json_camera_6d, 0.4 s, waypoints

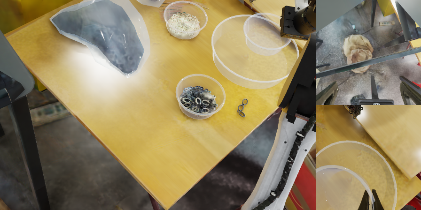R 311 -178 1054, -20 8 98, 98 11 19, 7. L -338 20 575, -26 12 96, 93 -22 28, 93. Camera 835, 11 -55 -83
{"right": {"position": [0.311, -0.178, 1.054], "rotation": [0.089, -0.991, 0.098, 0.976, 0.107, 0.189], "gripper": 0.007}, "left": {"position": [-0.338, 0.020, 0.575], "rotation": [-0.246, -0.968, 0.057, 0.934, -0.221, 0.280], "gripper": 0.093}}

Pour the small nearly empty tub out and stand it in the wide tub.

{"right": {"position": [0.299, -0.152, 1.095], "rotation": [0.131, -0.986, 0.098, 0.959, 0.151, 0.238], "gripper": 0.006}, "left": {"position": [-0.338, 0.020, 0.574], "rotation": [-0.246, -0.968, 0.056, 0.934, -0.221, 0.280], "gripper": 0.093}}
